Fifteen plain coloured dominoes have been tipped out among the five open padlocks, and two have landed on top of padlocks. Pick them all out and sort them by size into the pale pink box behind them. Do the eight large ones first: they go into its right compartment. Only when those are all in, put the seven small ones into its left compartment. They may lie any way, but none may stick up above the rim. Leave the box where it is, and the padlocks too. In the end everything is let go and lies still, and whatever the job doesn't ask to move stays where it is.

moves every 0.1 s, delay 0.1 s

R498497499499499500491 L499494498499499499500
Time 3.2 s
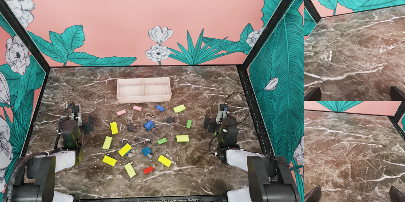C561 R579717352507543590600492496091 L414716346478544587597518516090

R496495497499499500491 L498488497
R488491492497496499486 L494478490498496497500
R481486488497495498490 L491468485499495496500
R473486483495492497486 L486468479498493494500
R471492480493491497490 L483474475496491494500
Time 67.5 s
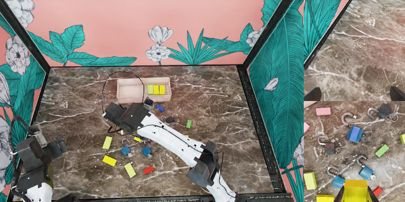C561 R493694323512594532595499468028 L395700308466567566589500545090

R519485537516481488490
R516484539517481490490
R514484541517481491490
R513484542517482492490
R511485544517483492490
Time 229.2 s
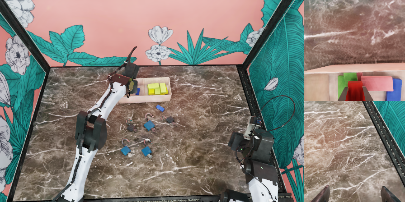C561 R595700320519567572597499475069 L467725393489586549599510505017

L498494504
L498494504
L498494504
L498494504
L498494504
L498494504
L498495503
L498496503
L498498501
L498499501
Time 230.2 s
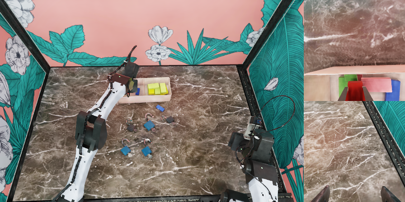C561 R595700320519567572597499475069 L467723395488585551599510505017

hold
hold
hold
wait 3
L500501499499500500514
L500501499499500500512
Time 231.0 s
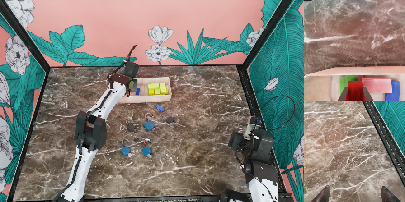C561 R595700320519567572597499475069 L467723395488585551599511506019

L500501499500500500509
L500502499
L500502499
L500502499
L502490497501500499500
L505478495503501499500
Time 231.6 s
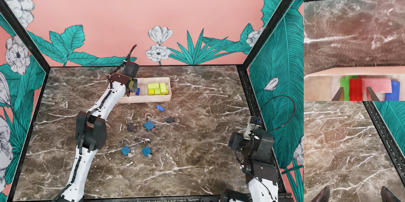C561 R595700320519567572597499475069 L467723395488585551599511506029

L507465488503501498500
L509450483505501498500
L512435477506500497500
L516428472507500497500
L523438469506501497500
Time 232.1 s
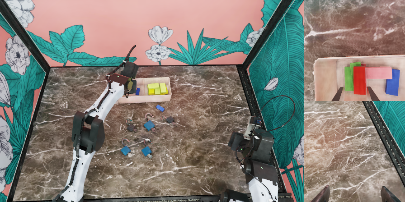C561 R595700320519567572597499475069 L467715389488585551599511506029

L525453467503501498500
L526469468501502498500
L525477469500502499500
L526481470499506499500
L528478472500509498500
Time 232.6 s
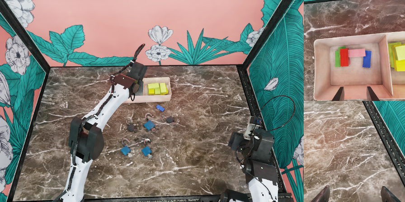C561 R595700320519567572597499475069 L477707379490585552599510502029

L530478474501513497508
L533479475501516496508
L537482478501520495512
L540484481501522494508
L541490482500523494512
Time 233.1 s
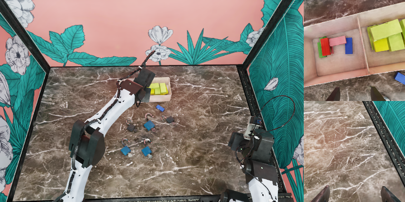C561 R595700320519567572597499475069 L487708372499587549598509485043

L541494483500523494509
L542501483499523495513
L543510484498524495509
L534508488498518496500
L534510490499518496500
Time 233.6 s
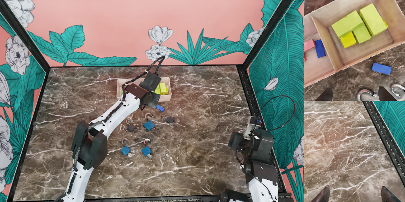C561 R595700320519567572597499475069 L499710368514588546592505462060

L536511492499518496500
L541512494500519495500
L545511495500519494500
L537503497501515494500
L529503499502511495500
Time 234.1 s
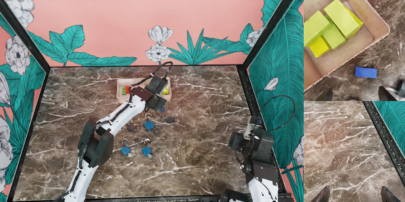C561 R595700320519567572597499475069 L507718367522589541586503449060

L521504501502508496500
L519506502502506496500
L518509502501505496500
L517504500501505496500
L514500499501504497500
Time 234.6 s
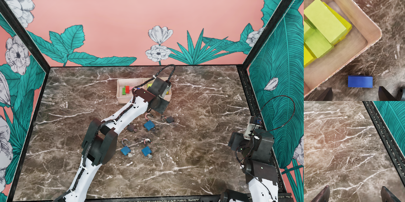C561 R595700320519567572597499475069 L510723368524588540583502444060

L511498497500504497500
L509500497500503498500
L508502496499503498500
L506505495499503499500
L506505495498503499500
L506505495498503499500
L506505495498503499500
L506504494499503499500
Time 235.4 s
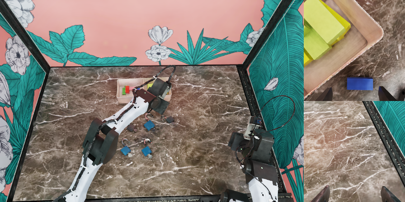C561 R595700320519567572597499475069 L511724368524589539583502444060

L507503494499503498500
L505502495499502498500
L505501496
L504499498
L503498499
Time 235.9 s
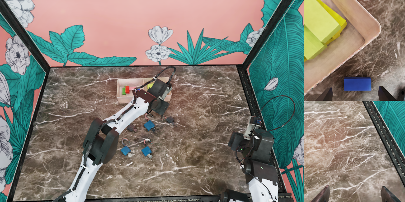C561 R595700320519567572597499475069 L511725367526589538582500443060

L502499499
L501498499
hold
L500498500
L500497500
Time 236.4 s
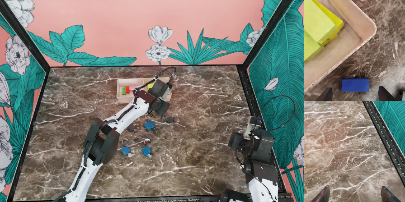C561 R595700320519567572597499475069 L512726367527589537581500442060

L500498500
L500497500
L500497501
L500497501
L500497501
L500497501
L500497501
L500497501
L500497501
L500497501
L500497501
L500497501
L500502501
L500506501
L501509501
L500509500
L499512499
L499515499
L499516499
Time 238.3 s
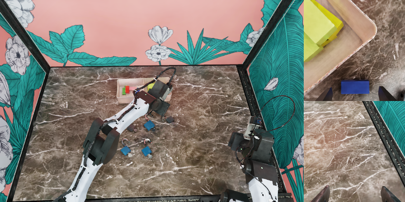C561 R595700320519567572597499475069 L512726367527588538581500442060

L499517499
L499515499
L499514499
L499511499
L499512499
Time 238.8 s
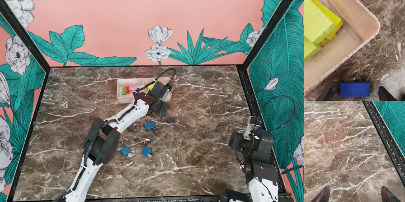C561 R595700320519567572597499475069 L512728367528588539581500442060

L499512498
L499512498
L498512498
L499511498
L499509498
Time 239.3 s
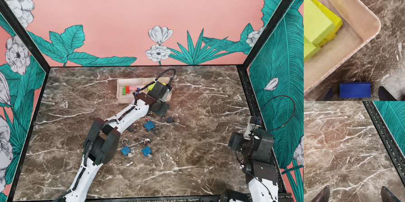C561 R595700320519567572597499475069 L512729367528588539581500442060

L499508499
L499506499
L500503499
hold
hold
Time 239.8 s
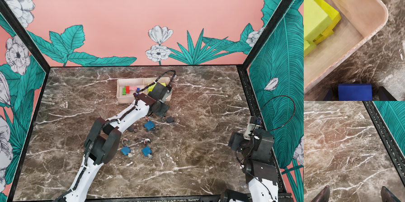C561 R595700320519567572597499475069 L512731367527588538581500442060

hold
L500499500500501500469
L500499500500501500469
L500500500500500501484
L500499501500500501489
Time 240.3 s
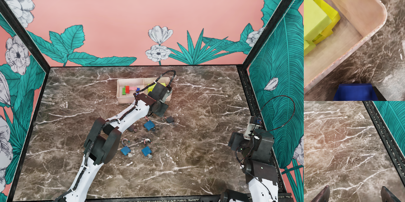C561 R595700320519567572597499475069 L512731367527588538581500442042

L499500501500500500489
L500499500500500500489
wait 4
L500487500501500499490
L500475500502500498490
L498461497503500498490
L495448494503500497490
L485434493504497497490
L477423494506494496490
L470423501506492496490
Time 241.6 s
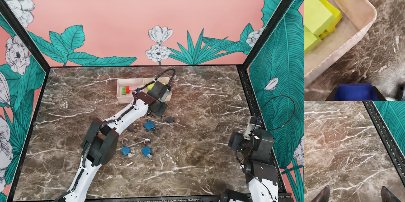C561 R595700320519567572597499475069 L510724364526589537581500442042

L466431507506490496490
L464444516505489496490
L464450523506489496490
L467458526506489496490
L470464526505490496490
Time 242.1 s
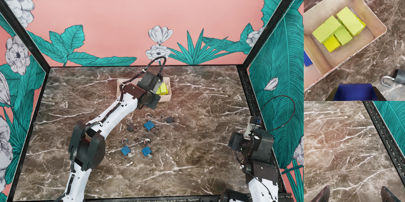C561 R595700320519567572597499475069 L499707368524587543587500450042

L471475526504490497490
L471485527502490499490
L471493529502490499490
L471499529501490499490
L471503528500490499490
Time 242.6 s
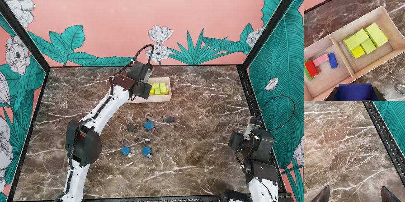C561 R595700320519567572597499475069 L489703378521585548591500460042

L472501530501491499490
L474499531502491499490
L474501530503491499490
L476506528502491499490
L477510528502492499490
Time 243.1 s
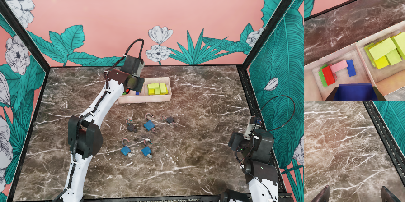C561 R595700320519567572597499475069 L480706388516585550595500468042

L480515527502492499490
L482518524502492499490
L487511518502494499490
L492508514503495498490
L494504512504496498490
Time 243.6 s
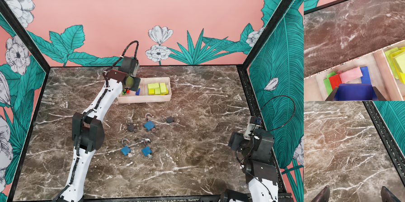C561 R595700320519567572597499475069 L476717393513587548596501474042

L494504511504496498490
L493509508502497499490
L493510507501497499490
L492510506501497500490
L492512505500497500490
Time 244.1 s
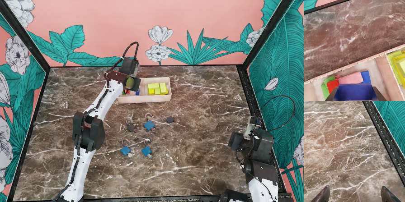C561 R595700320519567572597499475069 L476718394513586550597500474042

L492512505500497500490
L494509504
L497506504
L496503504
L497501504
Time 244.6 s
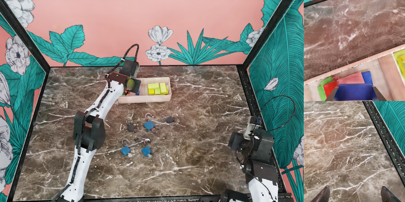C561 R595700320519567572597499475069 L476722394512587548597500474042

L496500504
L496501504
L495501504
L496501504
L497500503
L497498503
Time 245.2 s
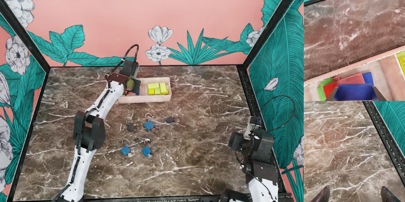C561 R595700320519567572597499475069 L476722395512586549597500476042

L498499502
L498498501
L498497501
L498497501
L498497501
L499497501
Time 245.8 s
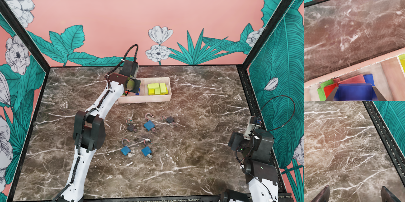C561 R595700320519567572597499475069 L475722395512586550597500477042

L500497500
L500497500
L501498500
L501498500
L501498500
L501498500
L501498500
L501498500
L501498500
L501498500
L500498500
L500498500500501500514
L500498500500501500512
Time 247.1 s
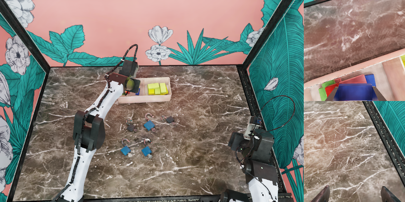C561 R595700320519567572597499475069 L475722395512586550597500477043

L500498500500501500509
L501498500
L501498500
L500498500
L501485499502500499500
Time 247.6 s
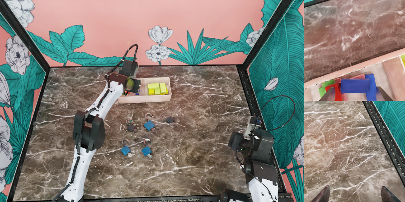C561 R595700320519567572597499475069 L475722395512586550597500477053

L500473498504500498500
L499462490504500498500
L498451482504501498500
L491449475505500498500
L485453472504500498500
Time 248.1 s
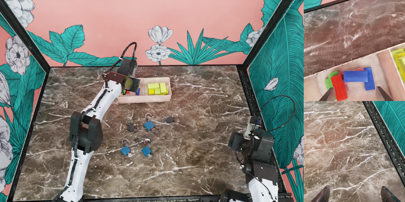C561 R595700320519567572597499475069 L474712391512585551597500476053

L481465471504499499500
L479473476504499499500
L478481477504499499500
L478483478505500498500
L479483478505501498500
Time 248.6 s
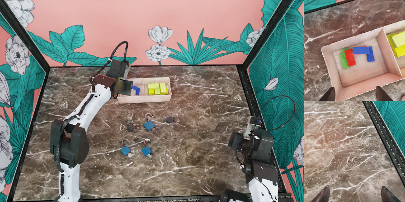C561 R595700320519567572597499475069 L465703378511584552598501478053

L481481478506501498500
L482480479506501498500
L481483477506501498500
L480486477506501498537
L479489476505501498537
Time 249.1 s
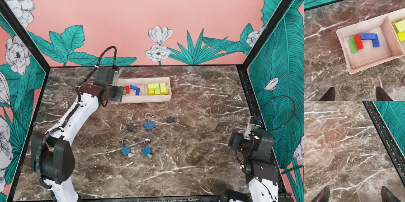C561 R595700320519567572597499475069 L458697369512582555598501478062

L479493476504502498519
L480497477503502498500
L487500485503502499500
L490503487
L492505488
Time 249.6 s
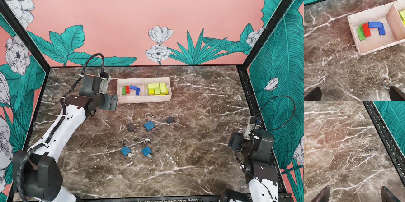C561 R595700320519567572597499475069 L449695359512581557597501478089

L490506486
L491503489501501499500
L494502493
L497504494
L498508492
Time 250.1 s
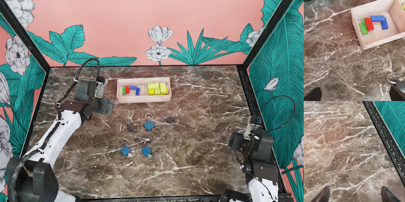C561 R595700320519567572597499475069 L446697355512581557597501477089

L497509492
L497507493
L497506495502502498500
L499503497
L500502498
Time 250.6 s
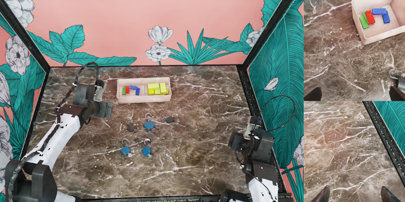C561 R595700320519567572597499475069 L444700352513582556597501477089

L502501498
L502501498
L501501498
L501501498
hold
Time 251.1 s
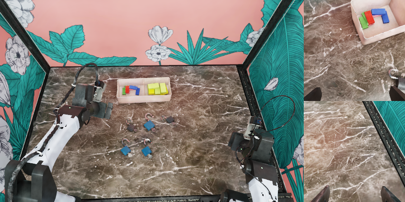C561 R595700320519567572597499475069 L444700352514581557597500476089

hold
hold
hold
hold
hold
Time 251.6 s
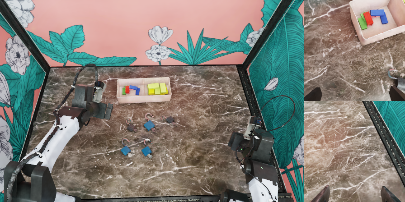C561 R595700320519567572597499475069 L445700352515580558597500475089

hold
hold
hold
hold
hold
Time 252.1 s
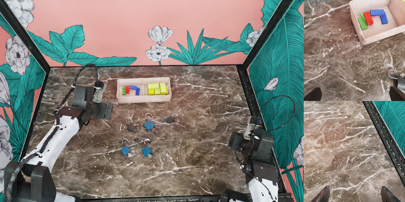C561 R595700320519567572597499475069 L445700352515580558597500475089

hold
hold
hold
hold
hold
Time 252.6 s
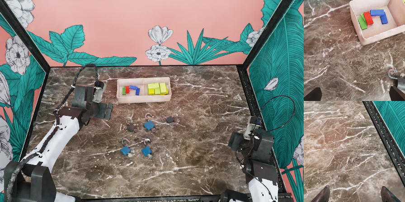C561 R595700320519567572597499475069 L445700352515580558597500475089

done
